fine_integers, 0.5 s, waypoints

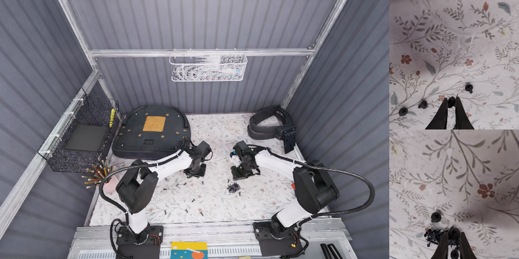R 239 -159 30, -1 20 -98, 23 -95 -20, 14. L 256 46 58, 12 -13 -98, -28 -95 9, 8. Camera -126 63 881, 64 -1 -77, -3 -100 -1
23880,-15922,3030,-29190,-3427,-230,1382,25606,4579,5801,29924,-4248,2144,808

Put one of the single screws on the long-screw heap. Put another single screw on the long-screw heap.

23943,-15193,4913,-28560,-3747,-359,2882,21668,-2002,5173,29888,-1200,666,0
